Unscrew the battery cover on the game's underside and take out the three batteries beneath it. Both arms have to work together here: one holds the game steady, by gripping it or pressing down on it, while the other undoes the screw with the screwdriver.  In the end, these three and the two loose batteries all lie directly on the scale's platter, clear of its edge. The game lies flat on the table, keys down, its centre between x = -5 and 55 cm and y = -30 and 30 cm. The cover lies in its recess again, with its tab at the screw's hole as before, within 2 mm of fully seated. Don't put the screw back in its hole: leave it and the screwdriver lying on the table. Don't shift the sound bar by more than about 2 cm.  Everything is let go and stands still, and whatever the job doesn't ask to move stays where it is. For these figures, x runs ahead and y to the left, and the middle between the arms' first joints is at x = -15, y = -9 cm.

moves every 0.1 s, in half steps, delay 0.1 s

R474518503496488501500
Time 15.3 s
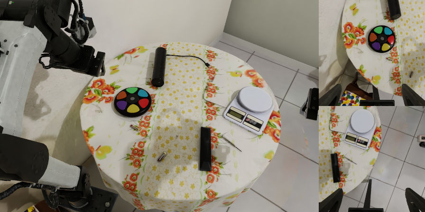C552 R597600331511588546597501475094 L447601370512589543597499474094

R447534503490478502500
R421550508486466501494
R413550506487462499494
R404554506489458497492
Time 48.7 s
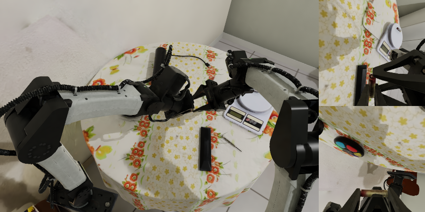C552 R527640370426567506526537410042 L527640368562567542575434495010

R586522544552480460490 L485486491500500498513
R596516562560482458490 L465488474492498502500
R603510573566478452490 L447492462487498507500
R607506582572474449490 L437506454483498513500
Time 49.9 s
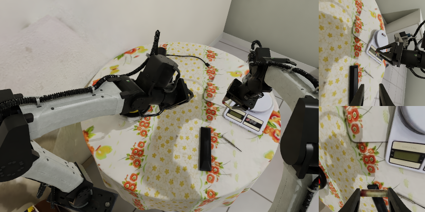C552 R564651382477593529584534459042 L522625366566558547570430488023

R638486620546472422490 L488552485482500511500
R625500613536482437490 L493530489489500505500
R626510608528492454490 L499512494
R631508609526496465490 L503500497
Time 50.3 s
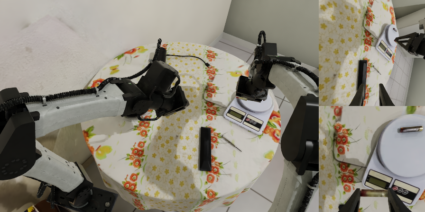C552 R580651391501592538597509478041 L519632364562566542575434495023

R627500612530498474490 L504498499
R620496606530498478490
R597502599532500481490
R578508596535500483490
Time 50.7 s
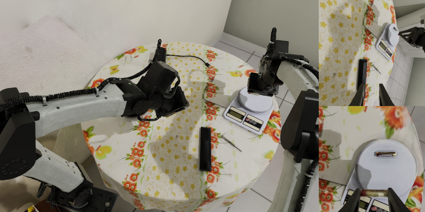C552 R593653399506591542598504478041 L519632364562566542574433495023

R553534571526500487490 L502496501
R542550553520500489490 L502496501
R538552546518502489490 L502496501
R537554540516504492490 L502496501
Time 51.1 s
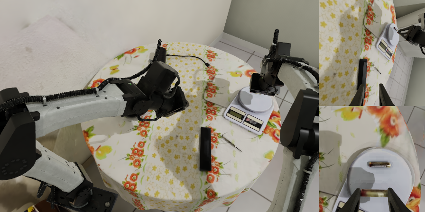C552 R596657402507590544598502480041 L519633364562566542574433495023

R537546542516504492490 L502496501
R538542544518504491490 L502496501
R538532544518504491490 L502496501
R538526544518504491490
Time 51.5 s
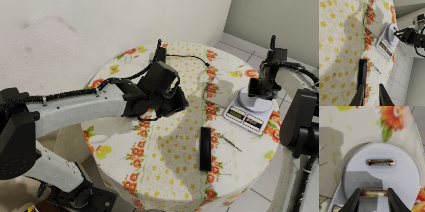C552 R596662401507591542598502480041 L519633364562566542574433495023

R538520546520504491490
R538518546520504491490
R538518544518504491490
R538516544518504491490
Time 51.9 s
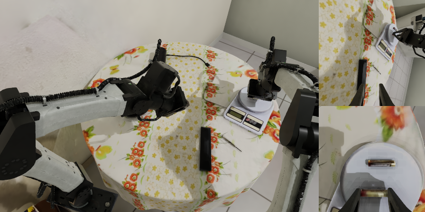C552 R596663402507590542598502480041 L519632364562566542574433495023

R535512541518502491490
R528510538516502492490
R520510530513502493490
R515510525511502495490
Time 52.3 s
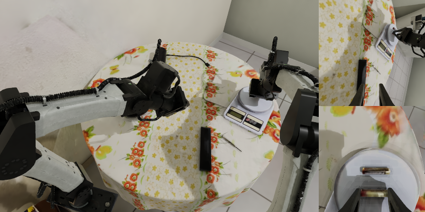C552 R599664404508588546598502479041 L520632364563566542574433495023

R511510520509502496490
R510510514505502497490
R506510509
R503510505
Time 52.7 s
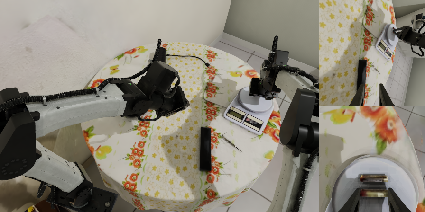C552 R600664407510586550598500479041 L520632364563566542574433495023

R502510500
R501510498
R499510496
R499510496
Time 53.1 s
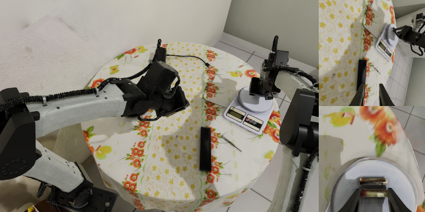C552 R600664408511586550598500479041 L520632364563566542574433495023

R499510496
R499506496
R501502496
R501502496498500500514
hold
R501500496498500500512
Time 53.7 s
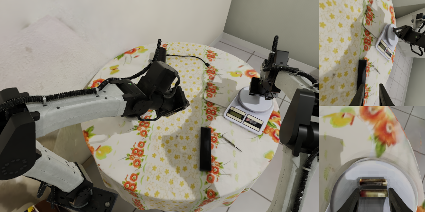C552 R601664408511586550598500479049 L520632364563566542574433495023

R500490498
R498490500
R498490500
R498476500
R498460500
R498438499
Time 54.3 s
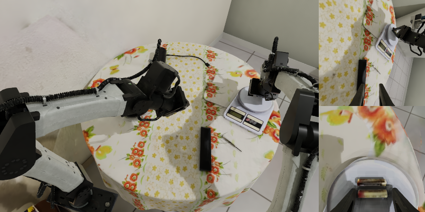C552 R601665407511586550598500478055 L520632364563566542574433495023

R498418499
R491400488498494499500
R485388483499486494500
R472390464492474492495
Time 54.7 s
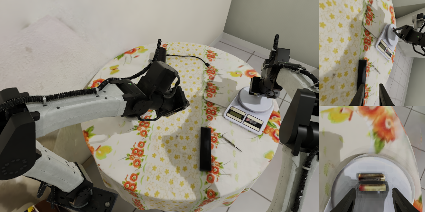C552 R601662406510588546598500479055 L520632364563566542574433495023

R462388446487464489495
R447380431484452487492
R441366420486444487495
R428366413486436487492
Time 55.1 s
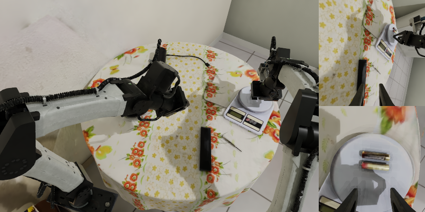C552 R598662397507594532600495494048 L520632364563566542574433495023

R420380403483430488494
R419412393477428491491
R422438386473428492494
R425454385474428494493
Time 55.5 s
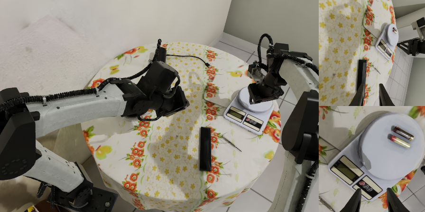C552 R589654384503598521596491526037 L520632364563566542574433495023

R425458385474426496495
R428460394479430497500
R432466402483434498500
R441470414492450500500
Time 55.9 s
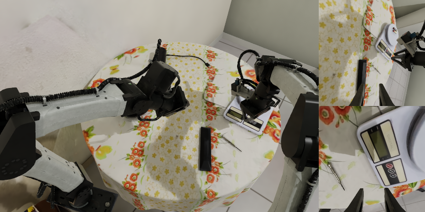C552 R580659368500600502582499557032 L520632364563566542574433495023

R450474424500466500500
R459474442508482500500
R462476462516490500500
R463478476521494501500
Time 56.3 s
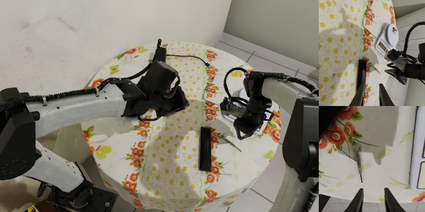C552 R573666351500600491571507570032 L520632364563566542574433495023

R465484482521496501500
R473470499523498500500
R481458513523500500500
R485446522523502500500
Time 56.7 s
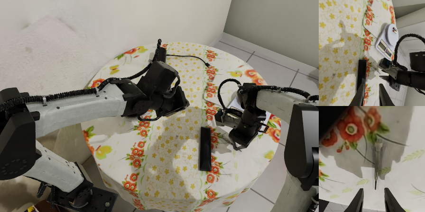C552 R570671347500600491569506572032 L520632364563566542574433495023

R488442519521502501500
R487444514517502502500
R486444512517502502500
R488448509515502502500
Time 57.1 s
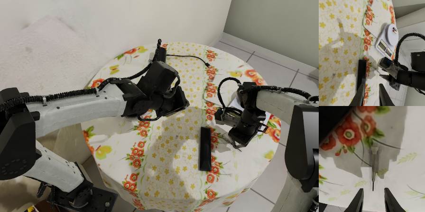C552 R570669348500600495570504572032 L520632364563566542574433495023

R493460506511502501500
R497476503
R500490498
R500496498
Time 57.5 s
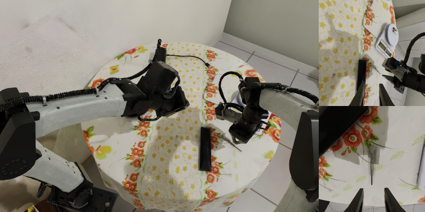C552 R569664349500600501570499571032 L520632364563566542574433495023

R498496500
R499496502
R499496504
R499498504
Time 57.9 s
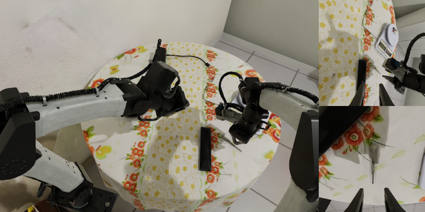C552 R569664349500600500570500571032 L520632364563566542574433495023

hold
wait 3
R500518506502502501500
R499534513506504500500
R499536513507504502500
